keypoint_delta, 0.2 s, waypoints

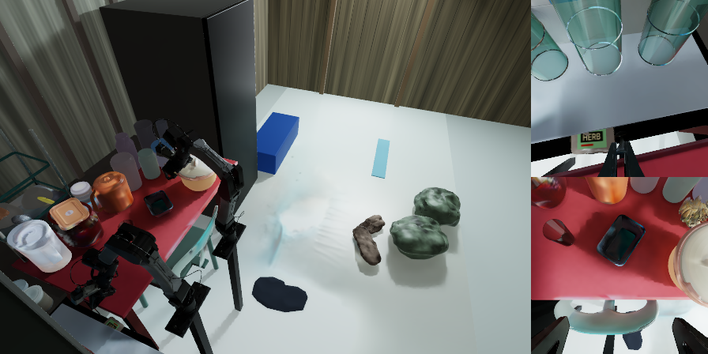R -413 851 1001, -47 86 20, 38 -1 93, 92. L -685 1148 524, -38 71 -59, -85 -2 53, 8. Camera 1176, 0 66 75, 100 0 0

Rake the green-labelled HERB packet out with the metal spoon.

R500500500 L529499490510506503496505511
